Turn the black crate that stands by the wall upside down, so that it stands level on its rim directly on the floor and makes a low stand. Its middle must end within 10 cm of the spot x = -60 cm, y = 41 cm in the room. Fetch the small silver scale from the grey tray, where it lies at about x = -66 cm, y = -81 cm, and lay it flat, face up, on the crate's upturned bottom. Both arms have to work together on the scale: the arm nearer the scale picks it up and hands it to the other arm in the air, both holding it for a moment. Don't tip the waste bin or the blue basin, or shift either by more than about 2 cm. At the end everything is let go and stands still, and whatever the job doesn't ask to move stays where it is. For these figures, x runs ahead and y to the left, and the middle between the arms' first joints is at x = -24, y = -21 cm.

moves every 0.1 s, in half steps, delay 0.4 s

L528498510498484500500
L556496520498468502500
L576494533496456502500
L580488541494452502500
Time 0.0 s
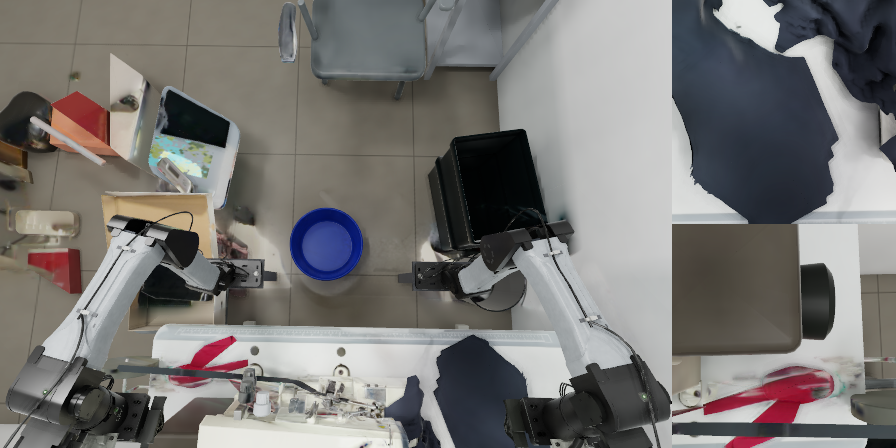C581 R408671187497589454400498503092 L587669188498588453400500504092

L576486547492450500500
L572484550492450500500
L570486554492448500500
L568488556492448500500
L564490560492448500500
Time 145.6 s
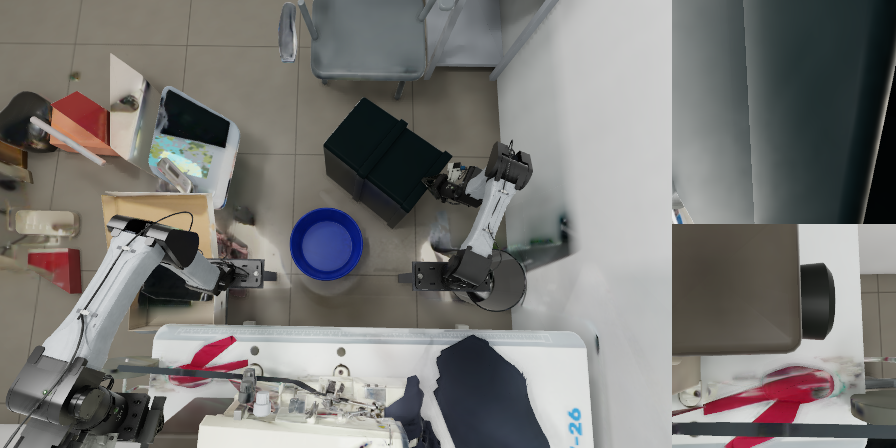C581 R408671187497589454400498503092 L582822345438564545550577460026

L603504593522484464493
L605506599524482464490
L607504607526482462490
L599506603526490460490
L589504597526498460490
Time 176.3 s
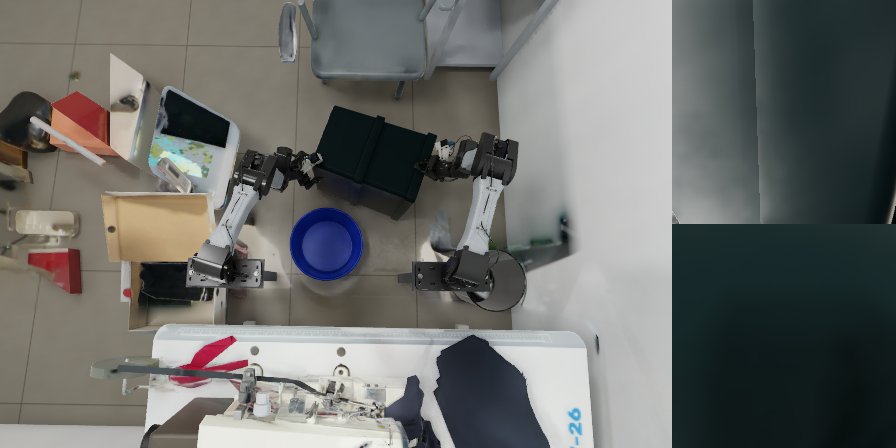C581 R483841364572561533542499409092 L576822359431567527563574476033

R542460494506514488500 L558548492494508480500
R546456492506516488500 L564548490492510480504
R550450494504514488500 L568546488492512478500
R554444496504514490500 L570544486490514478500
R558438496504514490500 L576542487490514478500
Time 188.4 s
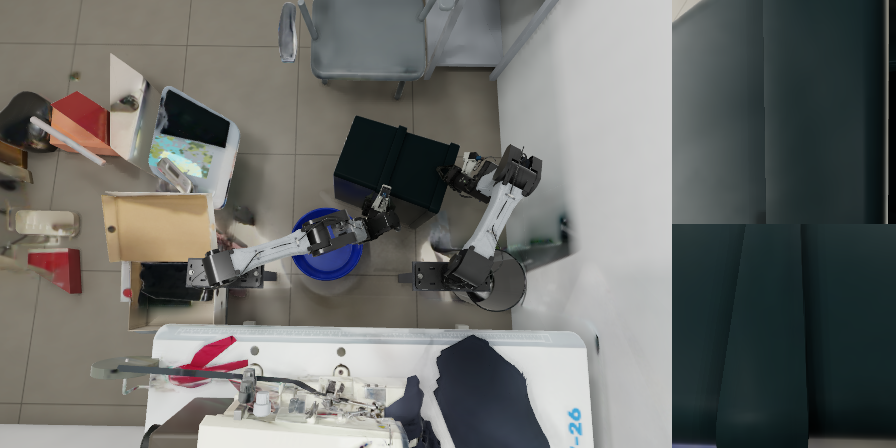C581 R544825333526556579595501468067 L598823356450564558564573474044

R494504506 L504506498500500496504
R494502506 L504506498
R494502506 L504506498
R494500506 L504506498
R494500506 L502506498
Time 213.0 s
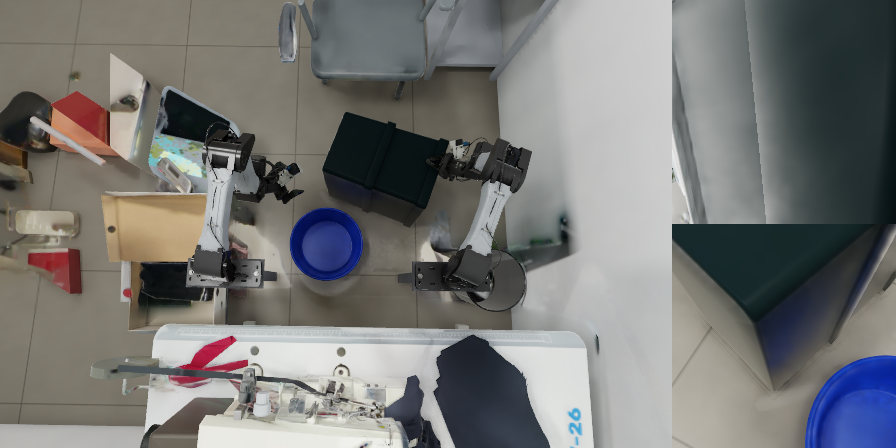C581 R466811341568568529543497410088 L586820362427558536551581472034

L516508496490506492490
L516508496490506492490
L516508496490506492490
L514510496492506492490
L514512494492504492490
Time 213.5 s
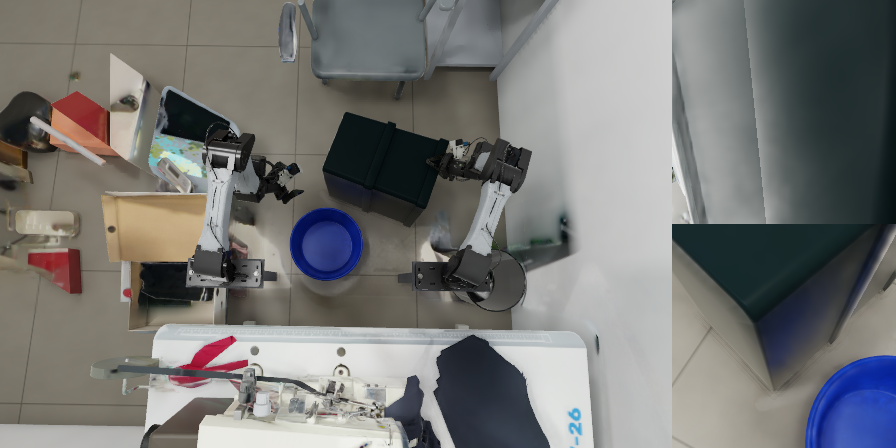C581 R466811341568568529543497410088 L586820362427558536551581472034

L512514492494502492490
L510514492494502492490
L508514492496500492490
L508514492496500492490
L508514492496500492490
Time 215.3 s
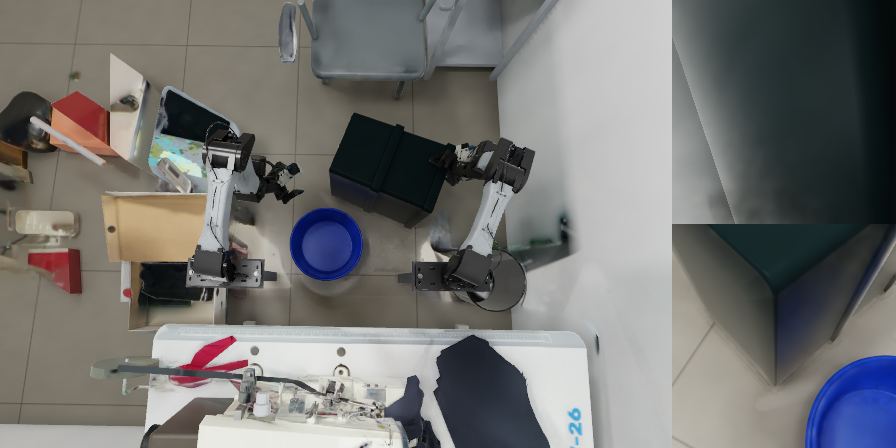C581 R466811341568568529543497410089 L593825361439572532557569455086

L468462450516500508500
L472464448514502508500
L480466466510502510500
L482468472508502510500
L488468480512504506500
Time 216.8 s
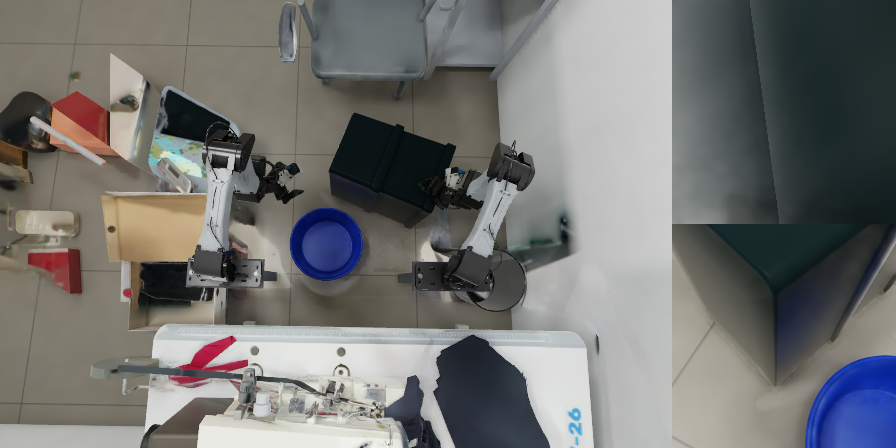C581 R466811341568568529543497410089 L582824337441570539559571462086

L498478506508500510486
L498478506508500510486
L498478506508500510486
L498478506508500510491
L496478506508500510500
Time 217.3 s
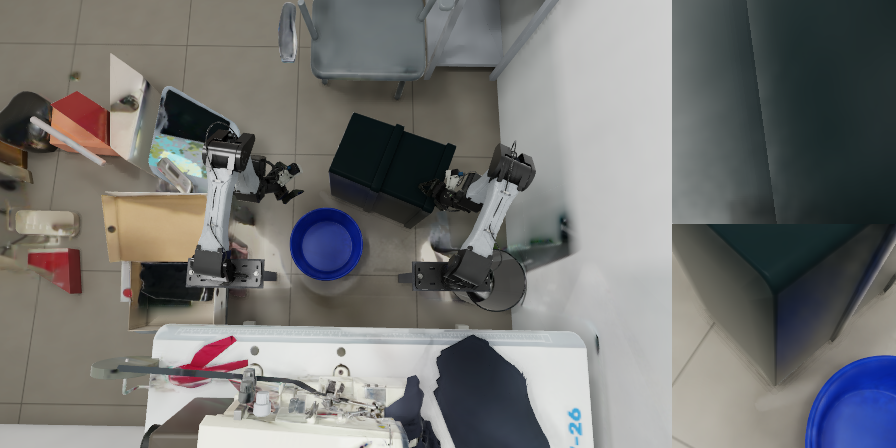C581 R466811341568568529543497410089 L582824336442571540560571462072

L498480504506500508500
L496482506506498508500
L494482510506498508500
L494486510506498506493
L498490508504498502493
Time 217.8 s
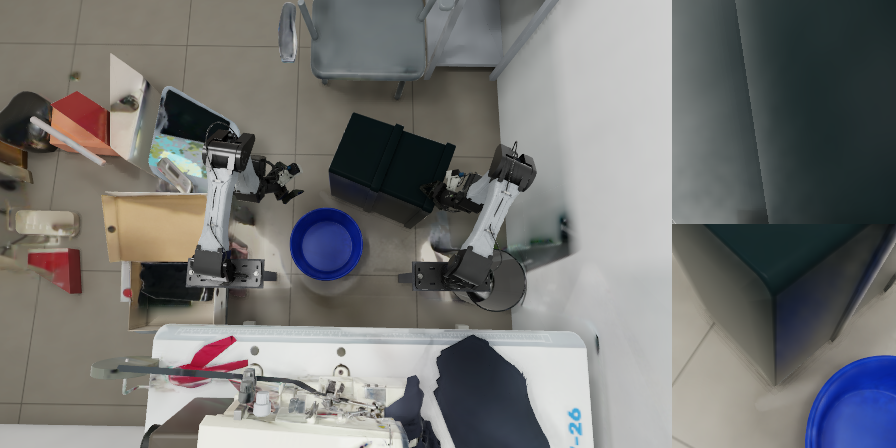C581 R466811341568568529543497410089 L582824336441570541559571462056

L500492506504498502493
hold
hold
L502504498
L502504498
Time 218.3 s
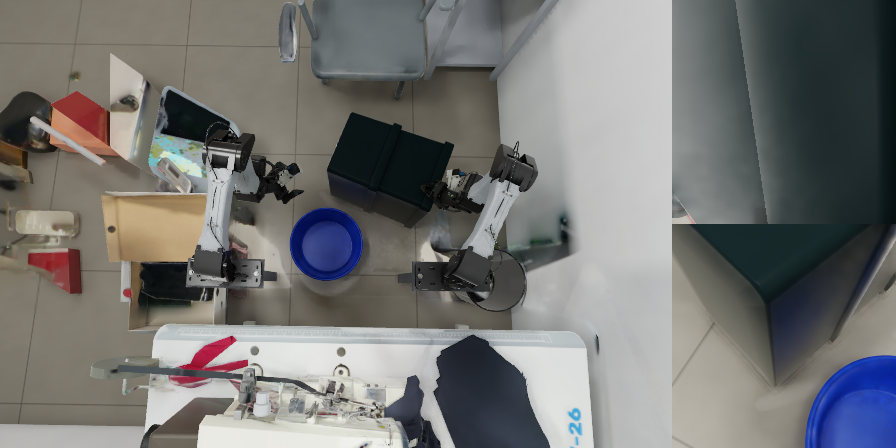C581 R466811341568568529543497410089 L581822337439567543556575464049

L502504500
L500504500498500498493
L502504500498502498493
L500504500498502498486
L500504500498502498486
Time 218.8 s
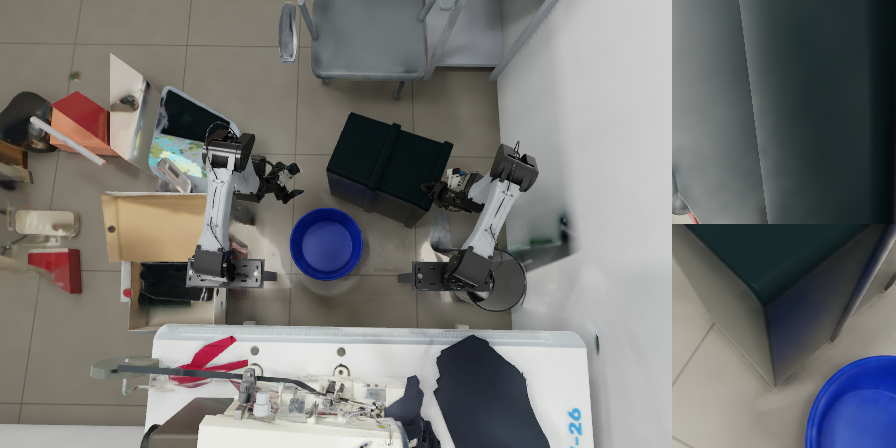C581 R466811341568568529543497410089 L581821337438566543556575465047

L502506498498502498486
L508514492492504494486
L508516490490504492486
L510516490490504492493
L508516490490504492493
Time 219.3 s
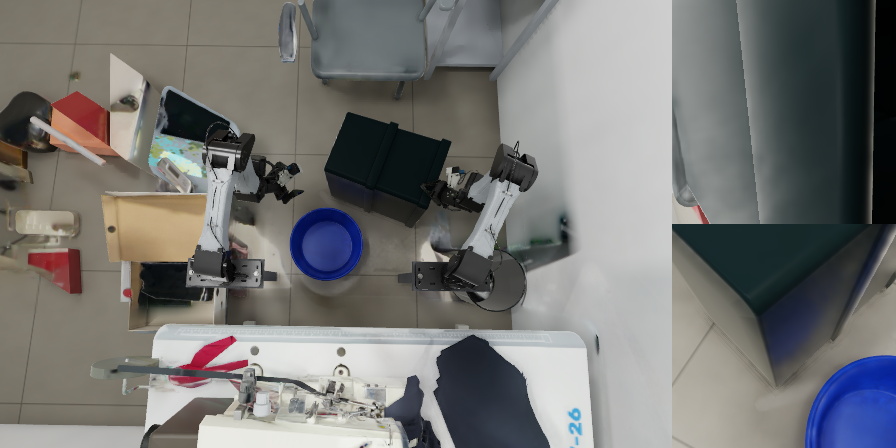C581 R466811341568568529543497410089 L580819338436562544554578469034

L510516492492504492493
L510516492492504492490
L508516492492504492490
L508514492492504492490
L508514492492504494490
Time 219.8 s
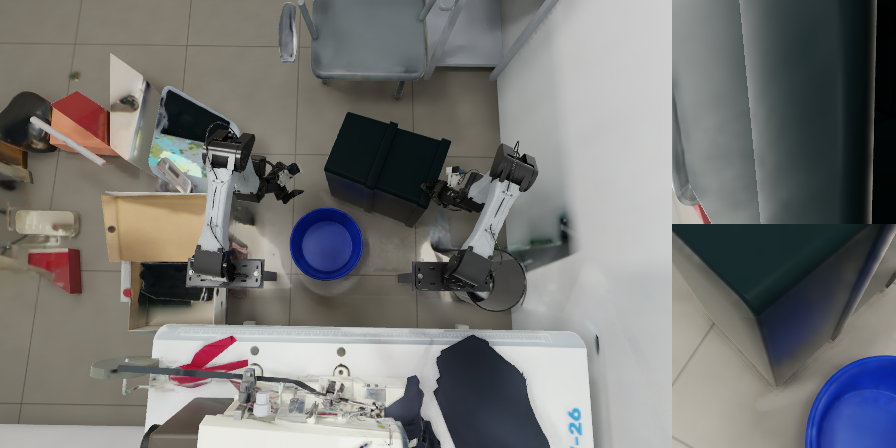C581 R466811341568568529543497410089 L580819338435562545554578470033

L508514492492504494490
L510514494492504492490
L508514494492504494490
L510514494492504492490
L510514494492504492490
L510514494492504492490
L510514496494504492490
L510514496494504492490
L502508496492506498506
L496504498492506504500
L486504496492504504500
L478502494494500502500
L474500492494496502500
L468498490494492502500
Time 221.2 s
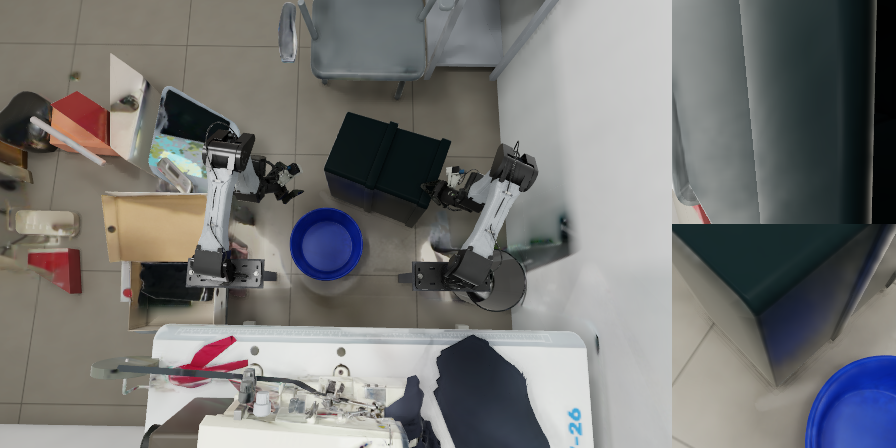C581 R466811341568568529543497410089 L580819338435562545554578470033

L462496494498488500500
L454496494498486500500
L446496500500484500506
L440496508502482500500
L436496516504480500500
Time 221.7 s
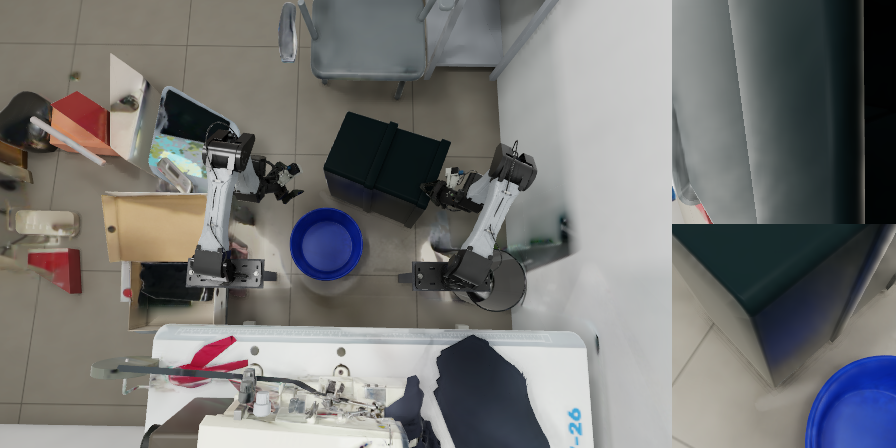C581 R466811341568568529543497410089 L579819338436563544553578466034

L436494518506480502500
L500500500500500500500
L500500500500500500500
L500500498502498500506
hold
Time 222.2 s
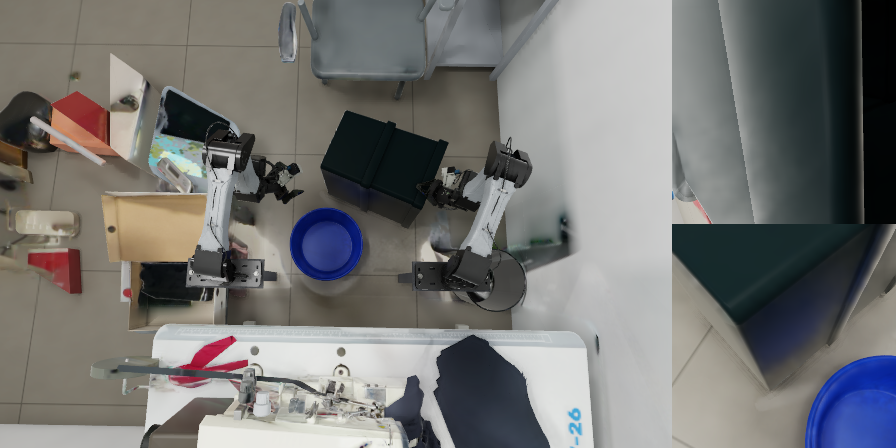C581 R466811341568568529543497410089 L576819338436565541554576463036

L488492500
L478486502
L468476508
L456468510
L464466534502486506500
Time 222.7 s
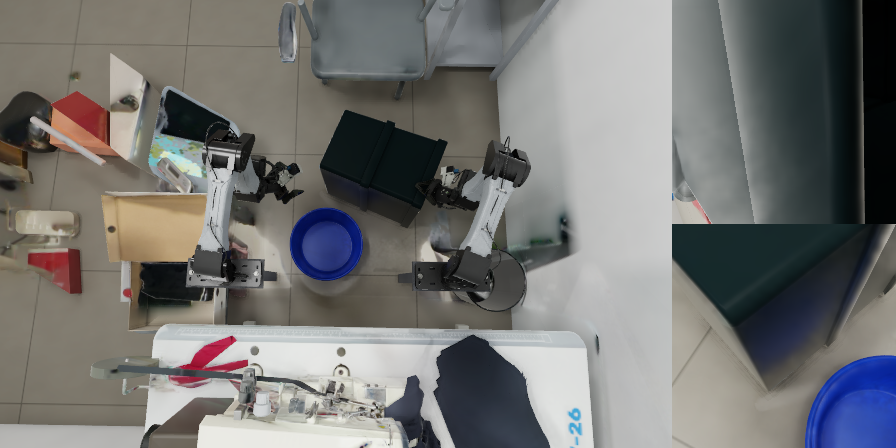C581 R466811341568568529543497410089 L575819338436565541554576463036

L478464560504472508500
L484468572510468508500
L483472580520468506505
L477476574522468506500
L472476572522468508500
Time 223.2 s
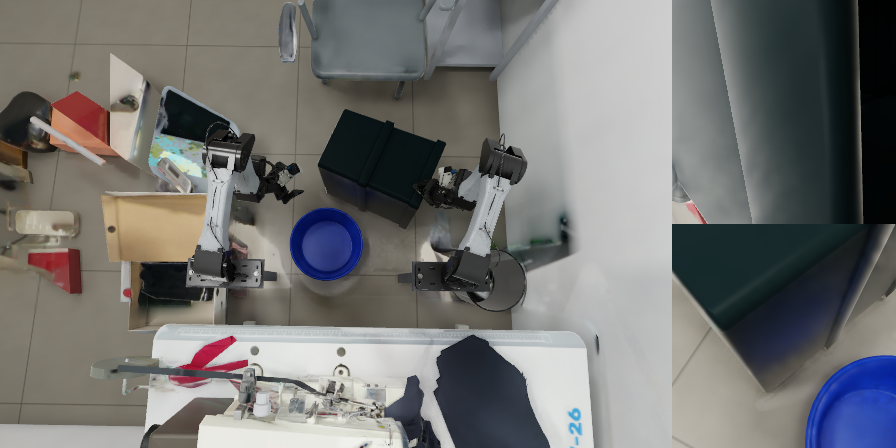C581 R466811341568568529543497410089 L573818338438569537555572458038

L468478570522468510500
L462482566522468512500
L442490526522488512500
L420498481522510514500
L412494457510512522500
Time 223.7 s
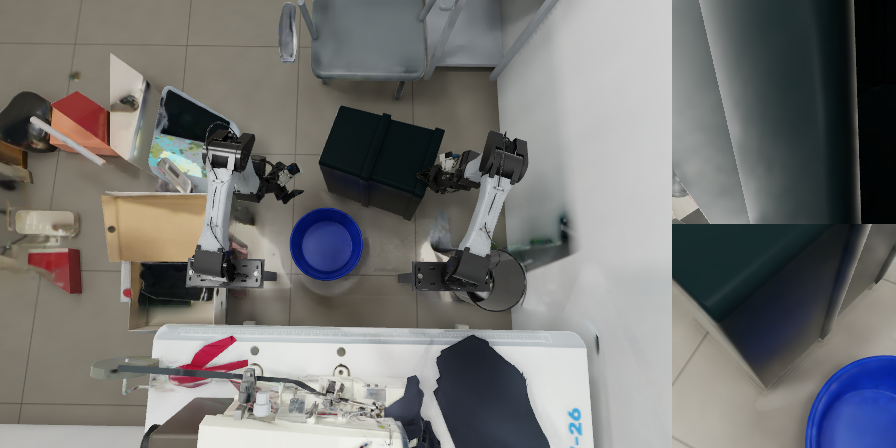C581 R466811341568568529543497410089 L576817348436571528561570462039

L410484449496508530500
L420478465500504528500
L422476465504504526500
L422476463504504526500
L424476465504504528500
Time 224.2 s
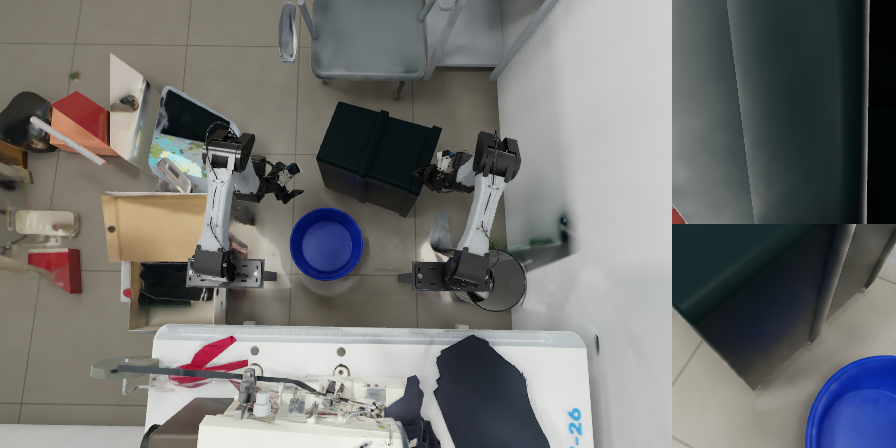C581 R466811341568568529543497410089 L573819350443573537564568464038

L424474467504502528500
L424474467502502528500
L420474465502502528500
L442470502502480530500
L466468536502458530500
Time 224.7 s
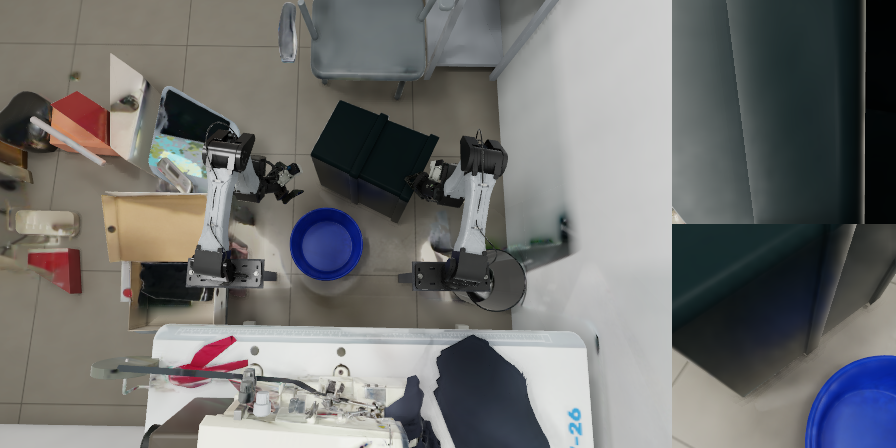C581 R466811341568568529543497410089 L566819344449574544560567458038

L472460558510450526500
L472460570526452520500
L474462572532458514500
L472462570532460514500
L500500500500500500500
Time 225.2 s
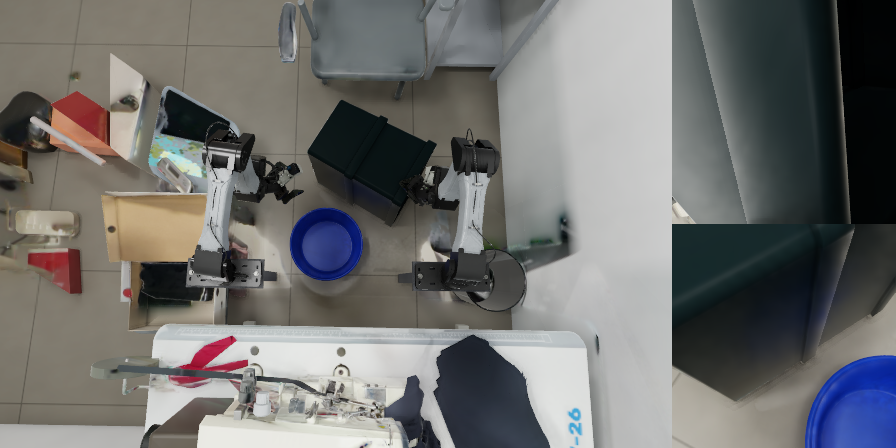C581 R466811341568568529543497410089 L561819340446575538555566448039

L500500500500500500500
L496502490
L488498498498498506500
L490498498498498506500
R502514526502504498500 L494502494498498506500
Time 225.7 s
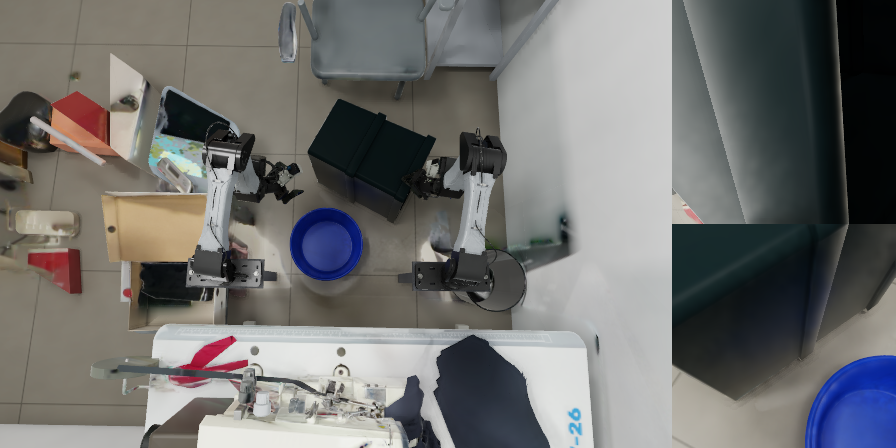C581 R466811341568568529543497410089 L563819344444576533558565450038

R504528552502508498500 L498508492498498506500
R503536578506510496500 L504512488496498506500
R503532586510512494500 L510514484496498504500
R505532584512514492500 L516518482
R509534580512516492500 L520522478
R513536576512516492500 L524524474
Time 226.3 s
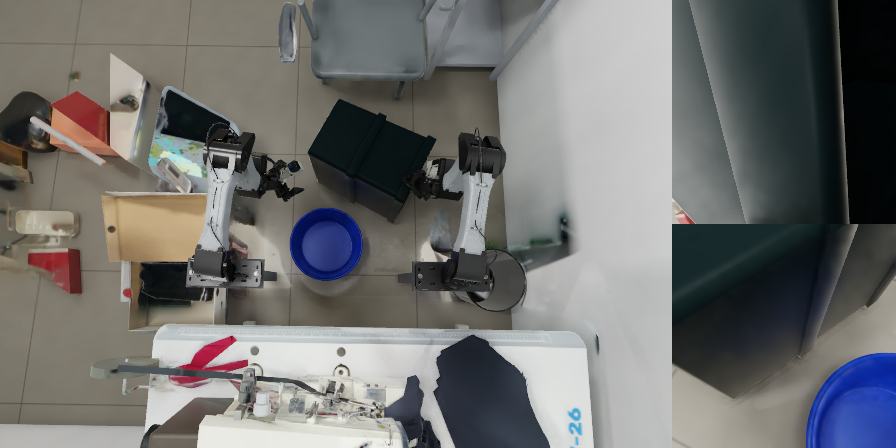C581 R466815345568569527542494409089 L563819344445576534559564450038

R515538574512516492500 L524528470
R524540570510514492500 L520526470494500504500
R530542566510512494500 L516522470494500502500
R542540548508510494500 L512520472494502504500
R548536530508508494500 L508520472494502504500
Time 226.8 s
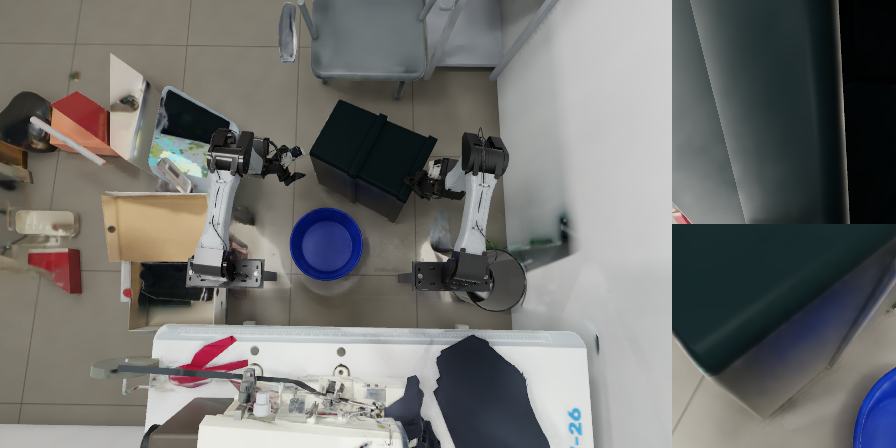C581 R467824362571566524535496407089 L566820343445577534560564451038

R552530514504508496500 L506520472494502504500
R542518504500506496500 L506520472494502504500
R534514504 L506520472494502504500
R530510510 L506520472494502504500
R530512508 L502518474494502504500
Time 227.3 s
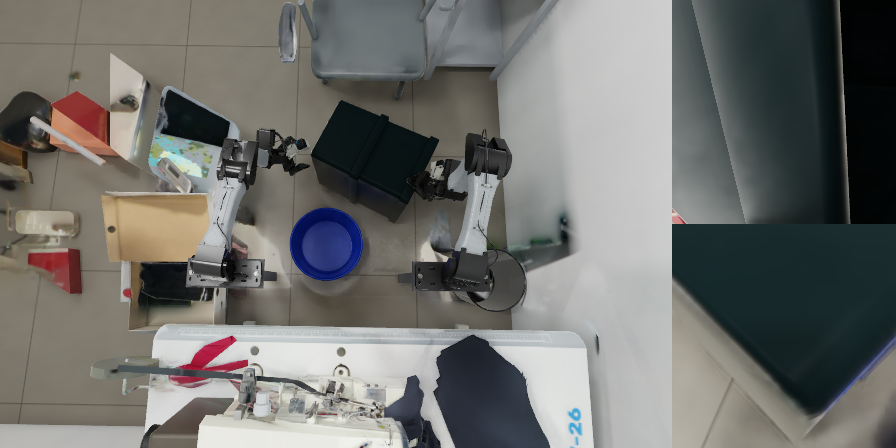C581 R472834373573564524531500405089 L567820343445577534560564452038

R530512500 L498514478492502504500
R526512500 L494512480492502504500
R524510502 L492510482492502502500
R522510506 L492510484492502502500
R524510506 L492508486492500502500
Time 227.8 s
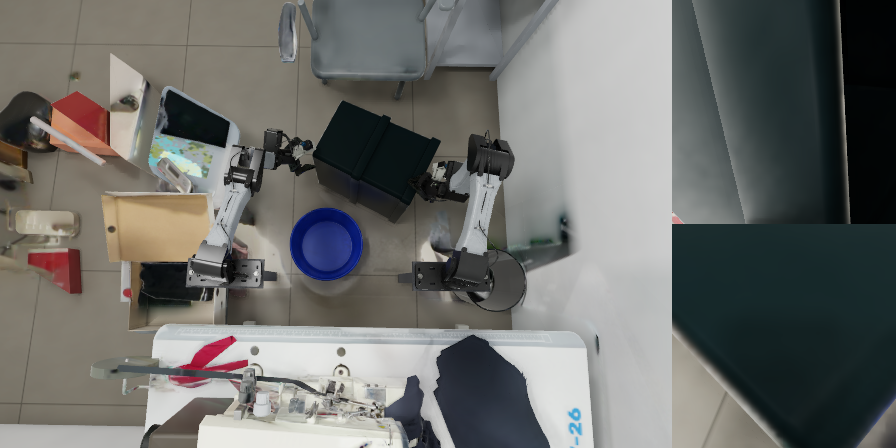C581 R476837374574563523529500404089 L569821342445576534560564452039

R520508504 L492508486492500502500
R516506502 L492508484494500502500
R512502502 L492508484494500502500
R510500504 L492508486494500502500
R510500504 L492508486494500502500
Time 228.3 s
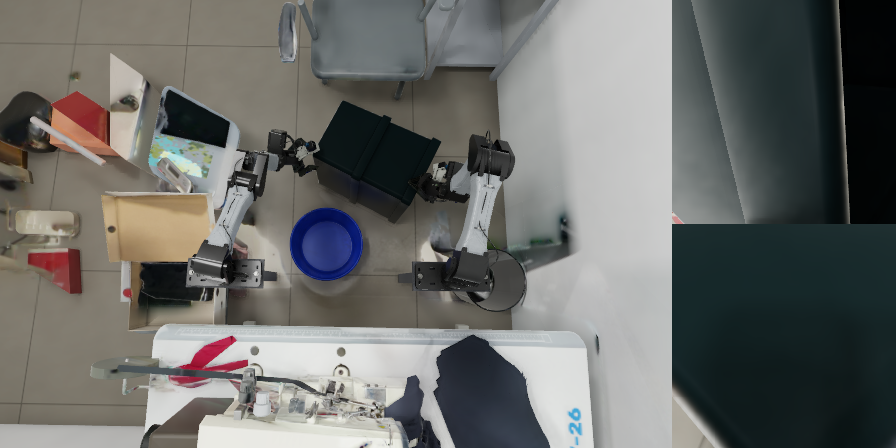C581 R479839374575562522529499404089 L569821342445576535559565452039

R510500504 L492508486494500502500
R508500502 L490508486494500502500
R504500500 L490508486494500502500
L492508486494500502500
L492508486494500502500
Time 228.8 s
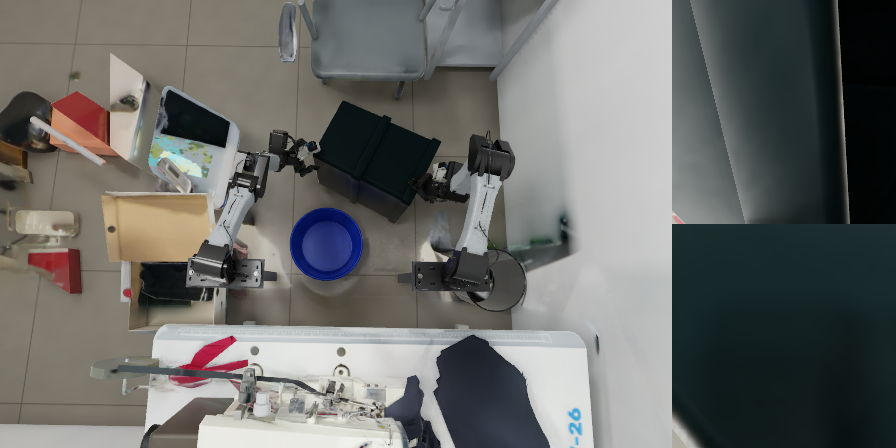C581 R480840374575563522529499404089 L570821342445576534559565452039

L492508484494500502500
L490508486494500502500
L490508486494500502500
L492508486494500502500
R514496496500502498500 L494514484492502500506
R526492488500504496500 L498520482490502500500
R532488486502508494500 L498526476486502498500
R532486482500510494500 L498532474486504496500
R524484484500510492500 L498532472486502494500
R524480486500510490500 L500534466484504492500
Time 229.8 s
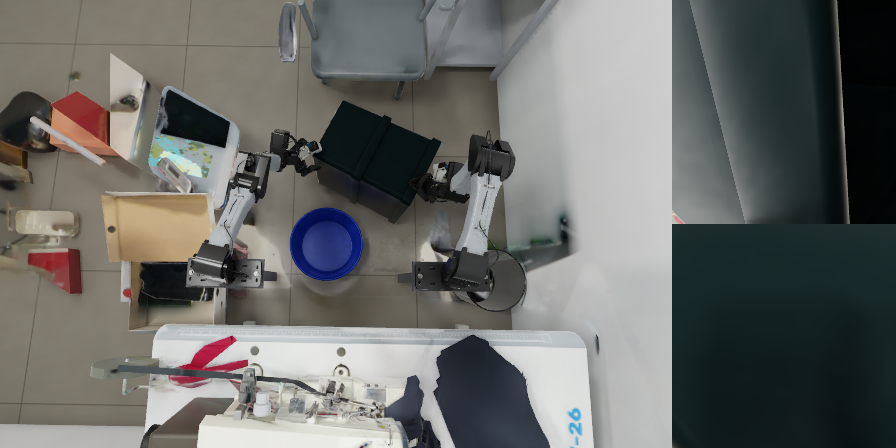C581 R482840374575562522529499404089 L570822341445576534559565451039

R528474486502510490500 L504534464484504492500
R534468482502512488500 L508534460484504494500
R538460478500512490500 L514532460486504496500
R544452476498512490500 L520532458488502496500
R552442474498512488500 L530530460492502496500
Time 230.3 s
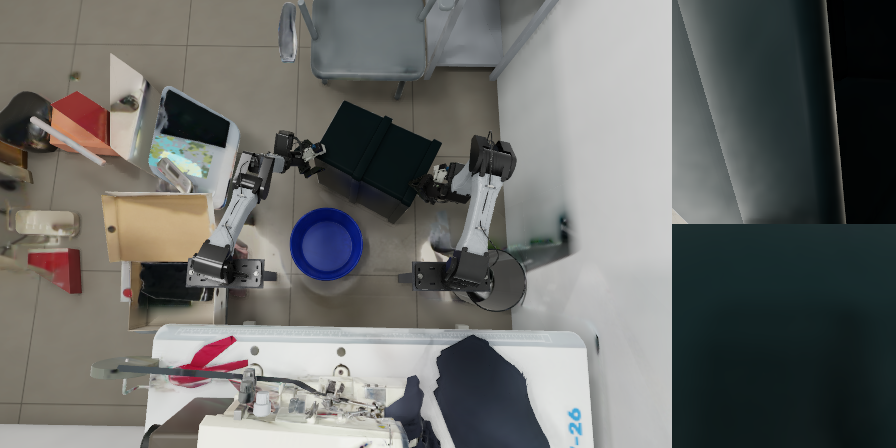C581 R485840372576562521526500404089 L570822340444575533557565450040

R560436472498512488500 L538526462496502496500
R566428472500512486500 L548522468500500496500
R572420474500512486500 L556520472502500494500
R578412477502512484500 L560518474506496496500
R582404485504512484500 L560518476510494496500
